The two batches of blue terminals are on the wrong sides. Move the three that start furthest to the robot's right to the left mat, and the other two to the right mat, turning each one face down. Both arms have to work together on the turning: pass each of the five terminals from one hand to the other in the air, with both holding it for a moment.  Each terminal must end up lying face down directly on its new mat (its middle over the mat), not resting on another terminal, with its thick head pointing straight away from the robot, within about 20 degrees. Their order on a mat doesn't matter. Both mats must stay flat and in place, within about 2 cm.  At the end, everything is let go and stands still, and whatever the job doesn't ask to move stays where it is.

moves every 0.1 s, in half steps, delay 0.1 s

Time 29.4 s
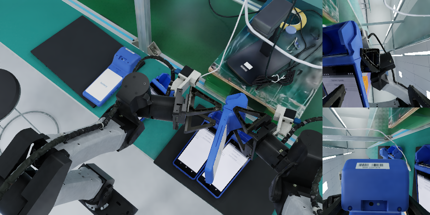C562 R549652330444519580517598488079 L536638322598497483495400492094

R529474506510504500490 L496534508481496511500
R525474507510504500490 L496534505481496511500
R512474506510500500490 L498532504483498510500
R502476506508498501490 L498528501486498508500
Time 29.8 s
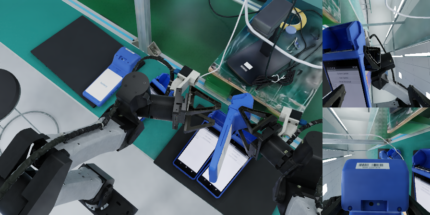C562 R553652330446519582517598489079 L535639323599498484497400495094

R499480506506498501490 L498520501490498507500
R501484504 L498510501495498504500
R501490504
R502494503 L499496498
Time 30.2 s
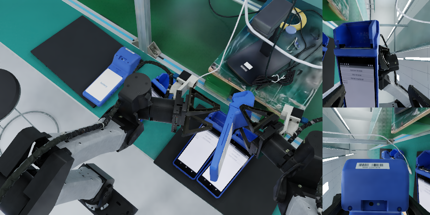C562 R552650331445516582516598491079 L535642323599501485501400501094

L499496498
L499494498
L499494498
L499494498
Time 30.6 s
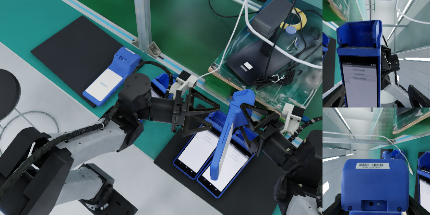C562 R553649331445516582516598492079 L535642323599501485501400501094

hold
hold
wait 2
R518526487495502494490 L483500507500504500500
R536550474492502486490 L467500516500508500500
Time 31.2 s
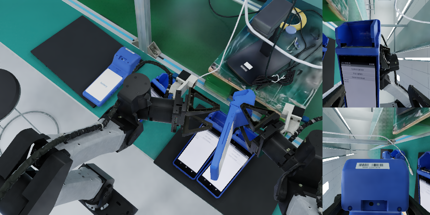C562 R553649331445516582517598492079 L535642324599500485500400501094

R562564460485514469490 L437502556500492500500
R573574447478524456490 L416502586497476500500
R565564440474530440490 L405502597497464500500
R559552438473532428490 L405500587499460498500
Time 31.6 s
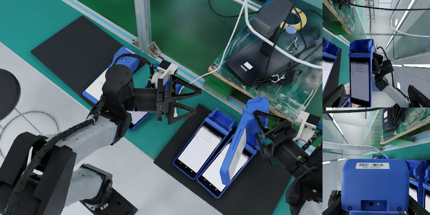C562 R564654327456526586529595486079 L523642336600500499500400501094

R557548439468532422490 L431500558497472500500
R564552439464534420490 L453500537498482501500
R564558439458534419490 L481500514
R561554438457534417490 L494498502
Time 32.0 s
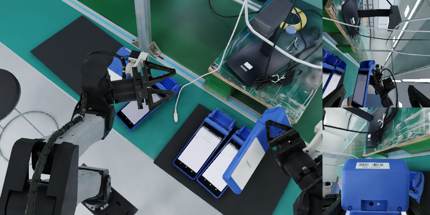C562 R573655320485545588557577471079 L511642347598500518500400502094

R561542441458532415490
R564532441459532413490 L502496496
R557544449457524420490 L503494498
R546558454454518430490 L502494499
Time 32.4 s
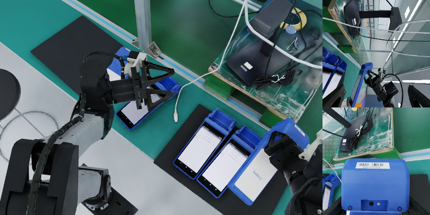C562 R580658315517558580575545451079 L511643347598501519500400503094

R534592458449512450490 L502494499
R526624461446508467490 L502494499
R520626463451506481490 L501494502
R511606465460504489490
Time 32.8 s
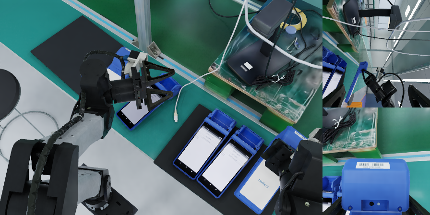C562 R585670312534568565579516442079 L511642347598501517500400503094

R504564472474502492490
R502536479484502492490
R503528480486502491490
R501528482487502492490
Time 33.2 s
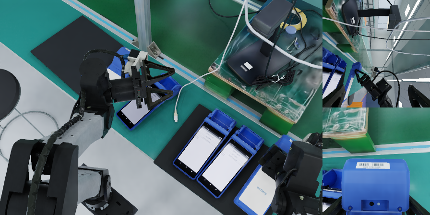C562 R585674310534571561579513441079 L511642347598501517500400502094

R501530482487502492490
R500528480487500492490
R500528483488500494490
R501524484489500495490
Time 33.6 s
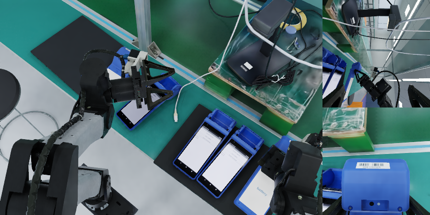C562 R585675310536572560579510440079 L511642347598501517500400502094

R500516490493500497490
R501506494
hold
hold
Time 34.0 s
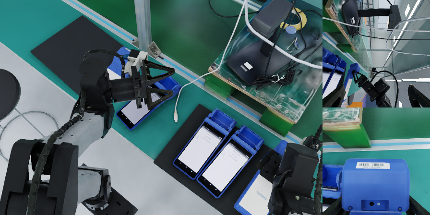C562 R585678308537573557580506440079 L511642347598501517500400502094

hold
R498512497497500502490
R499526496492500503490
R497548492486500505490
R497566490480500507490
R496562488482500506490
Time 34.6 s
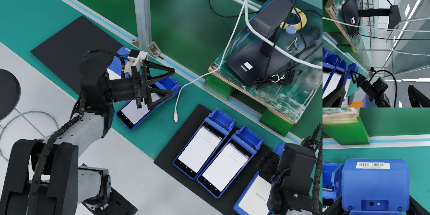C562 R585682308536576554580505440079 L511642347598501517500400502094

R496552488484500505490
R497534492490500503490
R498526494492500503490
R498516497
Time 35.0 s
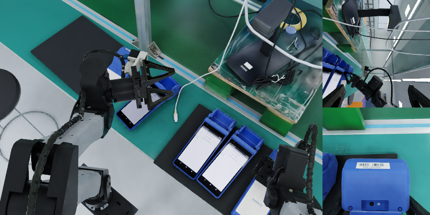C562 R585690306534581547580501439079 L511642347598501517500400502094

R499510498
R499506498
R500504500
R500506500
R499506498
R496508491494502502515
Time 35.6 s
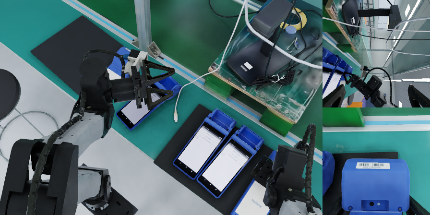C562 R585691305534582546580501439079 L511642347598501517500400502094

R493514480490502503515
R485506456480504507512
R474502430471506511500
R467440440487514512500
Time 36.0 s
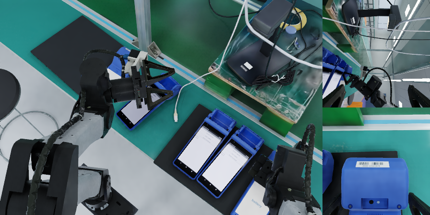C562 R584692304534583544579499439093 L511642347598501517500400502094

R463376465507524510500
R429388515514522512500
R395438546509518519500
R379530551488510521500
